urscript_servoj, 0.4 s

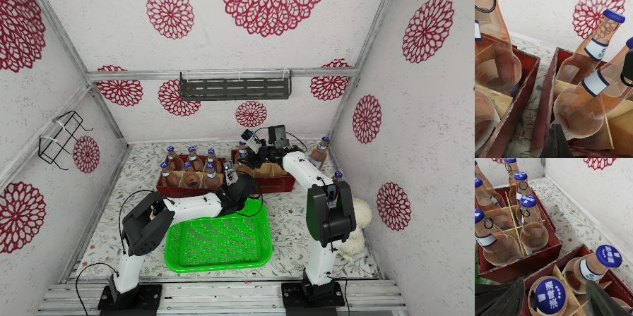R joints 13 107 86 -20 -39 -32, 464 -89 223, 44 73 -52, 87 -48 7, 63. L joints -54 122 83 -1 -49 -48, 411 -52 142, 92 2 -40, 14 -95 26, 0. Camera -128 -63 865, 67 0 -74, -1 -100 -1
servoj([0.2215, 1.8756, 1.5049, -0.3534, -0.6728, -0.5549]) # right
rq_move(83) # right
servoj([-0.9509, 2.1285, 1.4557, -0.0208, -0.8498, -0.8434]) # left
rq_move(255) # left

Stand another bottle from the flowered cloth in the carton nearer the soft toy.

servoj([0.1179, 1.8023, 1.5986, -0.6723, -0.6320, -0.5697]) # right
rq_move(82) # right
servoj([-0.9508, 2.1489, 1.4581, -0.0694, -0.8247, -0.8444]) # left
